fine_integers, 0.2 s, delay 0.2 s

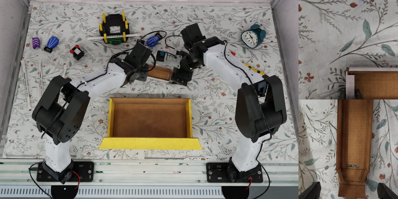R 370 -90 57, 6 40 -92, 98 -22 -3, 77. L 402 53 24, 48 -11 -87, -23 -97 -1, 9. Camera -6 11 867, 31 -1 -95, 1 -100 1
36958,-9014,5661,-22101,-17645,-4338,7704,40212,5307,2367,29705,-3470,7743,853

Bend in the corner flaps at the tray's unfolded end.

37455,-8915,6070,-22184,-17994,-4334,7758,39829,6005,1882,30010,-3187,7360,126
